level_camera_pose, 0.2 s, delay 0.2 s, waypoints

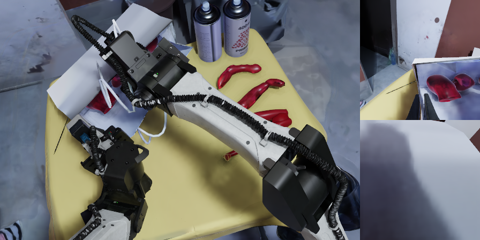R -135 654 449, -11 71 69, 72 -43 55, 90. L -282 678 329, -65 11 75, 74 -14 66, 6. Camera 861, -11 89 44, 99 12 0
R466663362489571569572457555090 L429669332435511575574486566006

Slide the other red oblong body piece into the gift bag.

R473654353490571569572457554090 L429669332435510575574485566000
